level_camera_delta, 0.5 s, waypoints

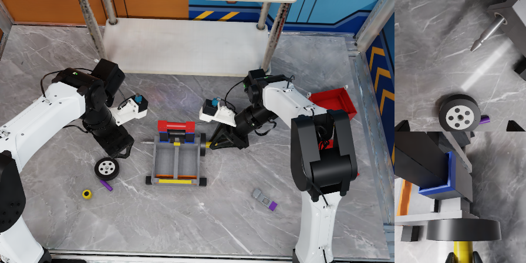R 64 847 373, -71 66 -25, 1 36 93, 16. L -187 805 352, 13 99 -5, 64 -13 -76, 85. Camera 890, 2 90 43, 100 -2 0

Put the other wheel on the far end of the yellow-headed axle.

R500500500500500500485 L482506480473472544501
